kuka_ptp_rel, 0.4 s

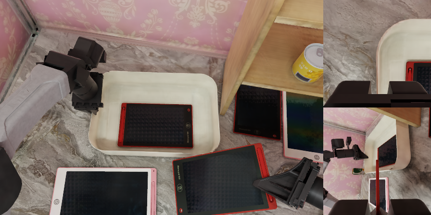R joints -10 84 52 -24 -64 21, 299 -198 175, 40 84 -36, 9 -43 -90, 4. L joints -8 127 108 -58 -4 -17, 439 244 64, 23 4 -97, 16 -99 -1, 3. Camera 165 -6 775, 42 8 -91, 19 -98 1

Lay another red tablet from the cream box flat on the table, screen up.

R: PTP_REL {A1 -0.08, A2 -0.05, A3 -0.08, A4 -0.15, A5 -0.03, A6 -0.09}
R: GRIP(0.0)
L: PTP_REL {A1 0.00, A2 -0.02, A3 0.00, A4 0.00, A5 0.05, A6 0.00}
L: GRIP(0.0)
